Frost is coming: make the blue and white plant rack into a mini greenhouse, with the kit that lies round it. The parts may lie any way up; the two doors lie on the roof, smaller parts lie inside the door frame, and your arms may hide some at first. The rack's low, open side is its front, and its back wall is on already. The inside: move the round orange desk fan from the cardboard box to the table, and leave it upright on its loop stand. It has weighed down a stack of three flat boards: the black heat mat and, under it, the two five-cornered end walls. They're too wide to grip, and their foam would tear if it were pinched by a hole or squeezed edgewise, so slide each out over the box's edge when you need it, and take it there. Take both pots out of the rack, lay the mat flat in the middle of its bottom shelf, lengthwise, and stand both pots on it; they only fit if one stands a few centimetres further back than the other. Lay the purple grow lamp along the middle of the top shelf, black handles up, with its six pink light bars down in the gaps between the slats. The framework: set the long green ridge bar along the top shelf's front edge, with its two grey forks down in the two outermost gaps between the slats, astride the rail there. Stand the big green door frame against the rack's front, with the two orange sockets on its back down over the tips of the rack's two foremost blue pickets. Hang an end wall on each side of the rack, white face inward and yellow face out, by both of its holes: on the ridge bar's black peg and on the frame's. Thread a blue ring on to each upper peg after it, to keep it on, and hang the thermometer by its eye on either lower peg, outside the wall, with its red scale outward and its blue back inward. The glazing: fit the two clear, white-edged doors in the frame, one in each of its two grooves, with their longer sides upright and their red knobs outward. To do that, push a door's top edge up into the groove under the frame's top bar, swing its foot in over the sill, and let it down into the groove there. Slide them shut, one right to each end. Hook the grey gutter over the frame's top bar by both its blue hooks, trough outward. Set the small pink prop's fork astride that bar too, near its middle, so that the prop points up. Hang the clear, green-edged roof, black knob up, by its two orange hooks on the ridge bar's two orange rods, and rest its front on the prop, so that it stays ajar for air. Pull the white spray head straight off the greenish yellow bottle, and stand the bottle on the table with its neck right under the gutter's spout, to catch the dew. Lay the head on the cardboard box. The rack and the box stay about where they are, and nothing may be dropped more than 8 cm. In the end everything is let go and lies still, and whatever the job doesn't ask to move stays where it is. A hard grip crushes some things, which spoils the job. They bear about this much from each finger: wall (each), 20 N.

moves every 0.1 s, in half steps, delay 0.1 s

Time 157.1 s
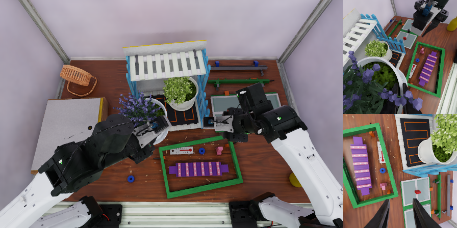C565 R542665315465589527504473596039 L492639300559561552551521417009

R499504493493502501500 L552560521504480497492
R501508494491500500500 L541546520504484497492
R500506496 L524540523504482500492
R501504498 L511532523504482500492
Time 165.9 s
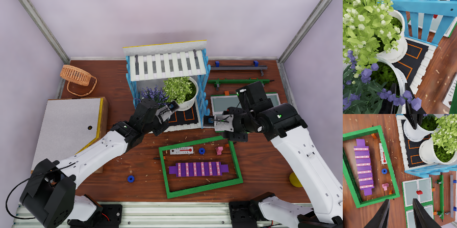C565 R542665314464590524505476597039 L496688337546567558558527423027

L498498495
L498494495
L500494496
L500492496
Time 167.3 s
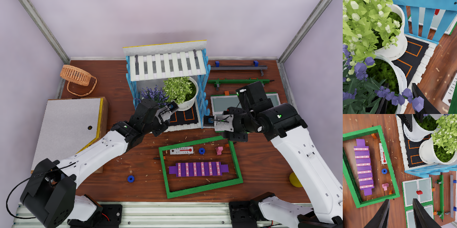C565 R542665314464590524505476597039 L495689336545569557558526423039

R505498513508504497500 L463482448490502506500
R483520516506502492500 L459488442489502508500
R463542515504498487500 L456506440485502513500
R454554513501496485500 L458520441484502514500
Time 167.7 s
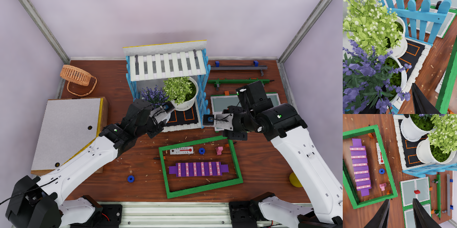C565 R541664316465589527505473596039 L491679331546567559559527424039

R450572511498494481500 L444520446483502521540
R450578511497496479500 L433522451482502527540
R454574508499494479500 L432526457480502531526
R452574503500494482500 L423518462481502533506
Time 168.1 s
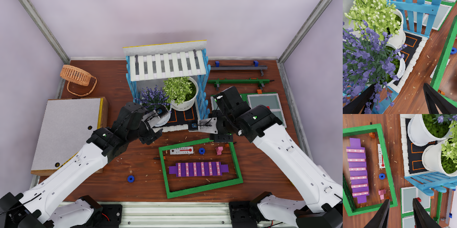C565 R532673315470592524496473596039 L484676324541572556558527423079

R451576500502496483500 L418506464482504536500
R452572498502496483500 L416500467485504535500
R451574491499494484500 L411502467483504534500
R453574486498494486500 L407510467481506535500
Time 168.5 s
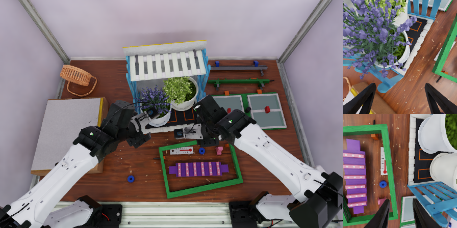C565 R523682314475594523488474596039 L472674321531579552555530422083

R454576480498492486500 L401514469479506534500
R472560480495494487500 L401518478477504533500
R492542485494498490500 L405518484474504530500
R506526487493500492500 L416520490473504527500
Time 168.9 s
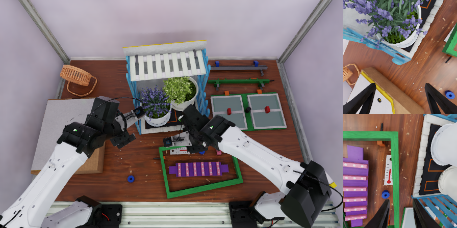C565 R516691310478596520480476595039 L457673320518586548553532422083

R510522489495500493500 L431526499473502523500
R510522489495500493500 L447532503474502516500
R510522489495500493500 L457532506479502512500
R509520491495500493500 L466528506482502509500
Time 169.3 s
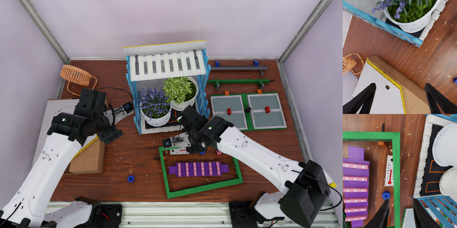C565 R516691310478596519480476595039 L446673322509590542553531421083

R509520491495500493500 L476524504483504507500
R508518493495502493500 L483522503484504505500
R505516494496502494500 L483522503487502505500
R506512496 L482524500487502505500
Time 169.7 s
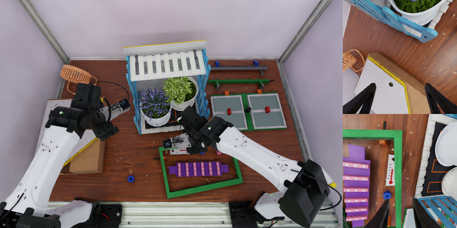C565 R516692310480596518480478595039 L442673324506592539553530421083

R505506498 L482524500487502505500
L483522503485502504500
L489522499487502503500
L494522495487504503500
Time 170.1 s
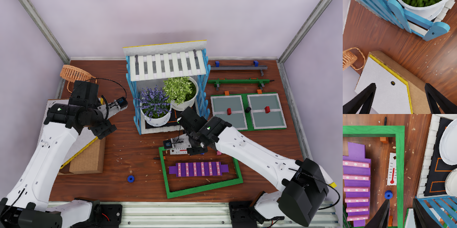C565 R517694309482597517480479596039 L440674326504592538554530421083

L498522490488504501500
L498522490488504501500
L497522492488504501500
L497522492488504501500
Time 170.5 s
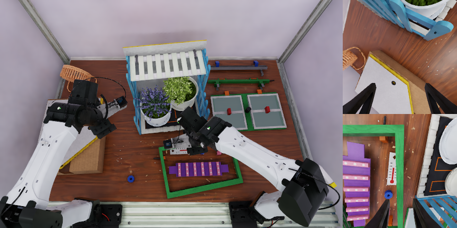C565 R517694309482597518481479596039 L439674326504593538554530421083

L499520493490504502500
L503514495493502501500
L504506496
L504504497
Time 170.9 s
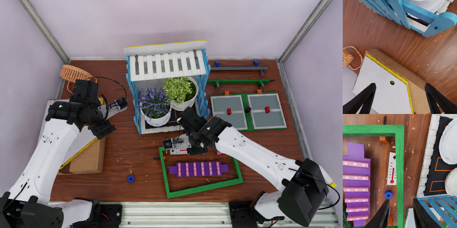C565 R517694309482597518481479596039 L439676325503594534553527419083

L504502497
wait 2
R487518513503500504500
R480534523505502507500
R477538524507502508500
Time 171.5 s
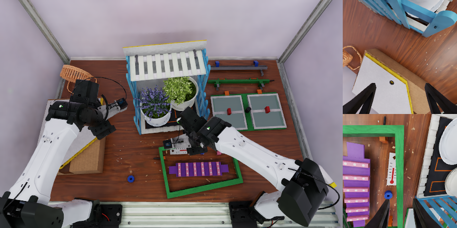C565 R517695310482597518481479596039 L439676325503594533553526419083

R481540520506502505500
R484530519506502505500
R486528515504502504500
R489522513
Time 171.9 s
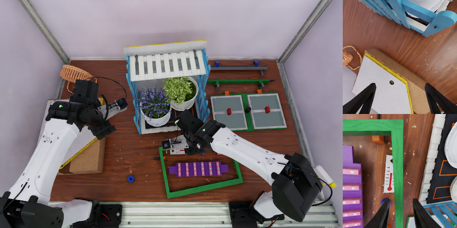C565 R515701311481596519481478596039 L439676325503594533553526419083

R494520508502502501500
R495516506
R498518504500500500500
R499520502
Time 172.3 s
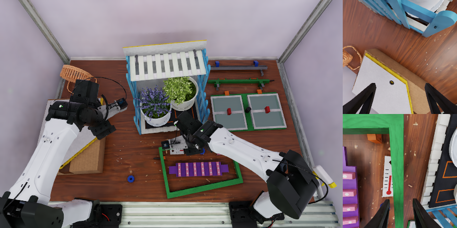C565 R515704312482597519482478596039 L439676325503594533553526419083

R499520502498500499500
R499520502
R498514504
R498508504
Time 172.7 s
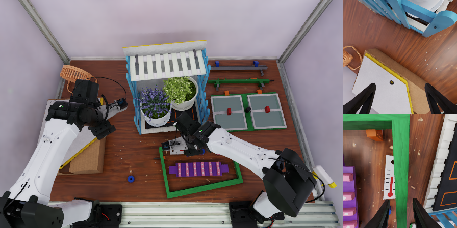C565 R516707311483597517481480596039 L439676325503594533553526419083

R496502504
R496502504
R498502504
hold
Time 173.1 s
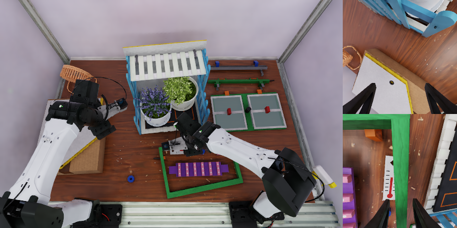C565 R515708311482597518482479596039 L439676325503594533553526419083

hold
hold
hold
R499500497498500499461
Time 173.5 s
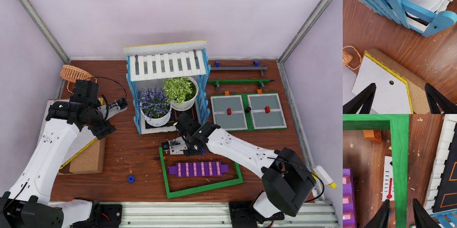C565 R515708312482597518482479596039 L439676325503594533553526419083

R499500497498500499461
R500500500498500499483
R500500500498500499485
R500500500498500499485
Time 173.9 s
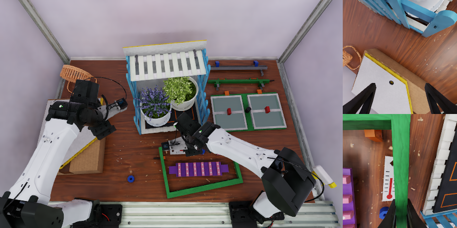C565 R515708312482597518481479596016 L439676325503594533553526419083

R498500499498500499485
hold
hold
hold
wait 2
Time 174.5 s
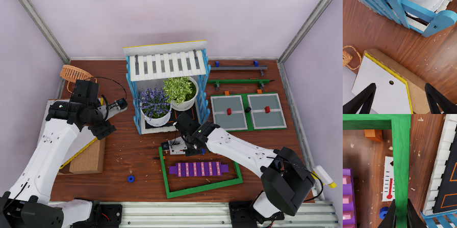C565 R515708312483597517481480596016 L439676325503594533553526419083

R512484490496500496490
R520470481493500492490
R521450479491500491490
R518430482495500493490
R510400489
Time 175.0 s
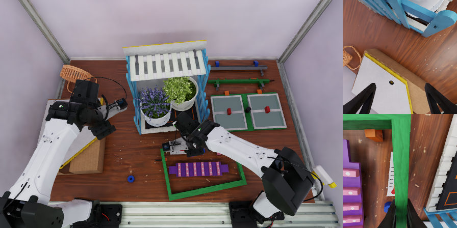C565 R517706310487598513480485597016 L439676325503594533553526419083

R508380493
R497362505509500509490
R489354513513500513490
R495392506512500512490
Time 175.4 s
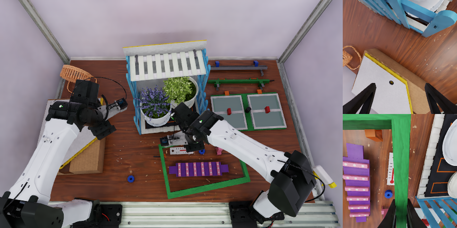C565 R515691311487598513480484597016 L439676325503594533553526419083

R504432497507500508490
R514466489
R512474490
R505472494504500504490
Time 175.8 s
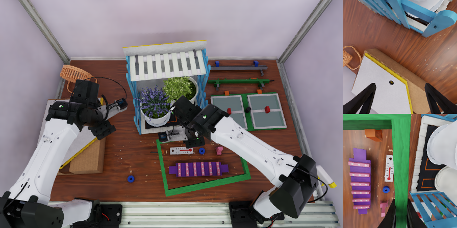C565 R514684312485598515481482596016 L439676325503594533553526419083

R503470495506500505490
R502472496506500505490
R502478501504500504490
R501488503
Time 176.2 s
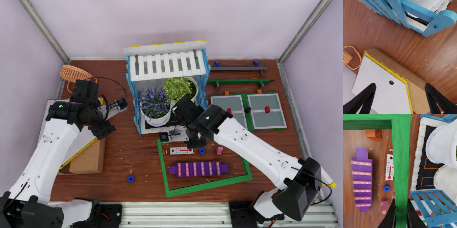C565 R515681311483597516481480596016 L439676325503594533553526419083

R498498504
R496500503
R496500503
R498502504
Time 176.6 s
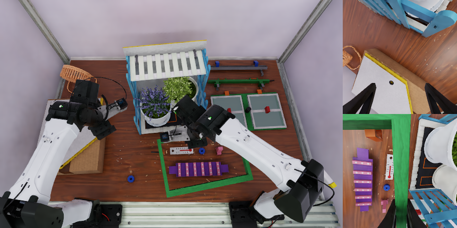C565 R515680311483597517481480596016 L439676325503594533553526419083

hold
hold
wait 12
R503480508515502501490 L480490508500496496500
R505462516531506500490 L462480515499490493500
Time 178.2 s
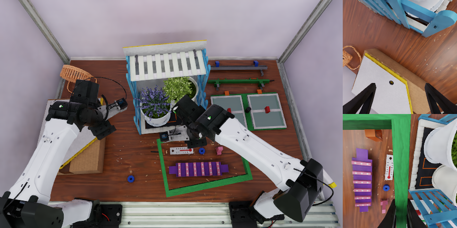C565 R515680311483597517481479596016 L439676325504594533553526419083

R509440522546506502490 L454472520499488493500
R511424519553506506490 L454468522501488494500
R512416512553502510490 L472476515502494496500
R507416508554500513490 L483484507500498500500
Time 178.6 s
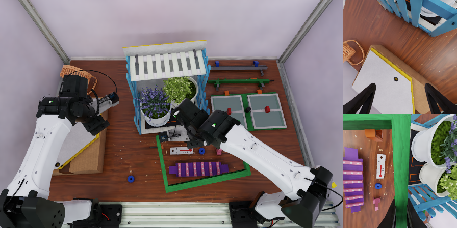C565 R514673314481592535481462591016 L433673328504594534560525424083

R501420507554496513490 L491490505
R495420506554492513490 L494490504
R491420509555490511490 L494490504
R488418512556488512490 L494490504
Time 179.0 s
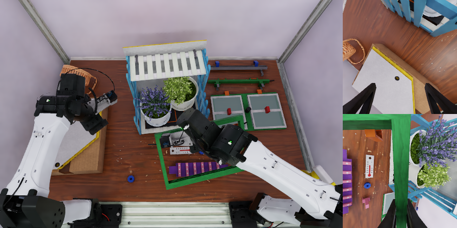C565 R514662312473580553480441579016 L432673328504594533561524424083

R482420514558490513490 L494490504
R477418515560490514490 L494492504
R463426520563494513490 L495496502
R454434522563496513490
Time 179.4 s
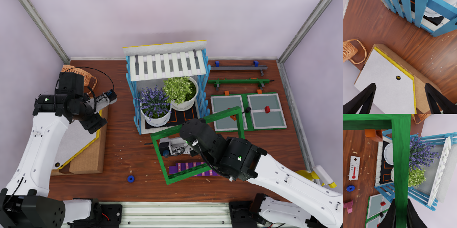C565 R510654312465565567476425561016 L431672329504594534560525424083

R454450526556502514490
R457460528547506514490
R462464532543510517490
R459470533539510517490
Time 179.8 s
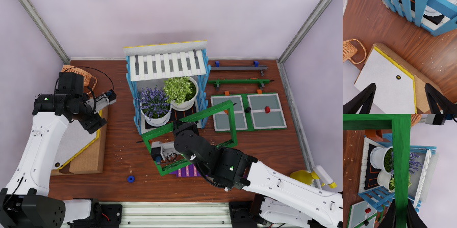C565 R503652313461550577475413543016 L431672329504594533560524424083

R462476532538514519490
R464474533537516520490
R469474531538518523490
R472474531537518525490
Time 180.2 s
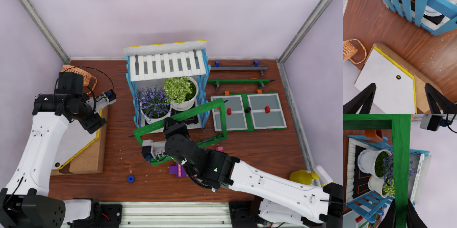C565 R496653316461538584478408532016 L431672329504594533560524424083

R481474529535520528490
R489474528532520529490
R494472526531522531490
R497472523531522531490
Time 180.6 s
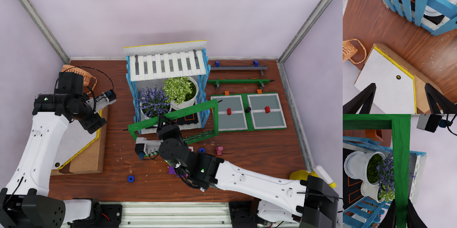C565 R492656320464528589483404523016 L431672329504594533560524424083

R502478519527522531490
R509484513525520530490
R513478509521516526490
R515478505516514521490
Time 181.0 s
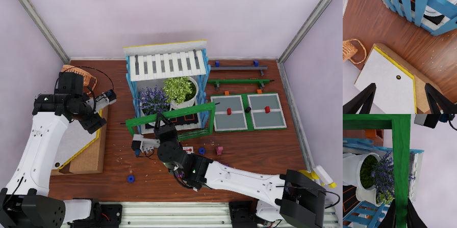C565 R490658323468517593491401514016 L431672329504594533560524424083

R514478503514512518490
R513486502512510517490
R513498502510510512490
R511504501508508511490
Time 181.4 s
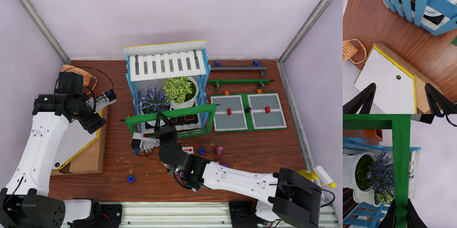C565 R490658324471511595496401510016 L431672329504594533560524424083

R511500501508508511490
R512492499508508511490
R512486499508508511490
R513484497505506512490
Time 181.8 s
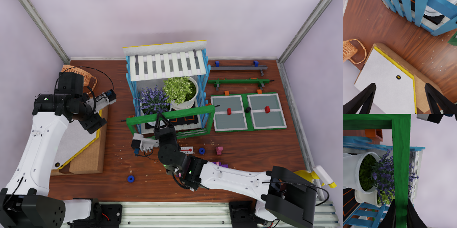C565 R490661324472510595495401509016 L431672329504594533560524424083

R513484497505506512490
R513486497505506512490
R513486497505506512490
R512486499505506509490
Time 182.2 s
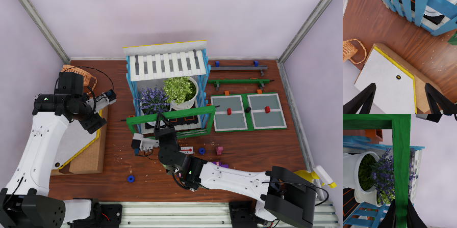C565 R490661324473509596496400508016 L431672329504594533560524424083

R507484499505504509490
R504486500504502506490
R503490499
R501494498
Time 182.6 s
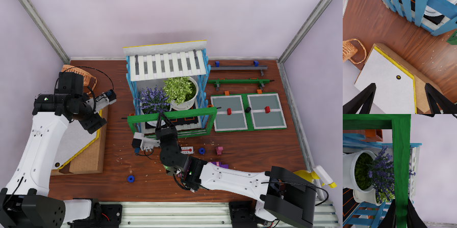C565 R491660324474507596499400507016 L431672329504594533560524424083

hold
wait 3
R501500512501500503490
R499502520
R499504524502498505490
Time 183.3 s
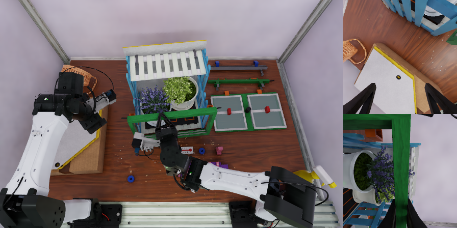C565 R491659324474506597500400506016 L431672329504594533560524424083

R497512521
R496522518500498500490
R492532512
R493540510496500494490
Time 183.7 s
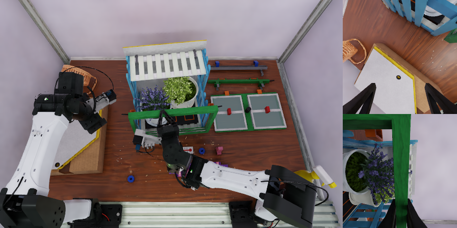C565 R492658326475504597503400505016 L431672329504594533560524424083

R495540511496500494490
R496532509496500494490
R496526509
R496522509
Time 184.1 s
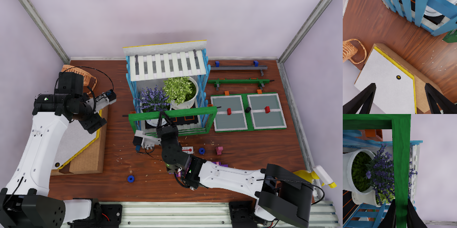C565 R492661326475505597501400505016 L431672329504594533560524424083

R496522509
R496522509
R496522509
R495518506
R496512503
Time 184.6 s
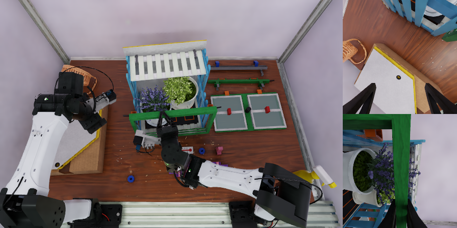C565 R492663327476506597500400506016 L431672329504594533560524424083

R497504501
hold
hold
hold
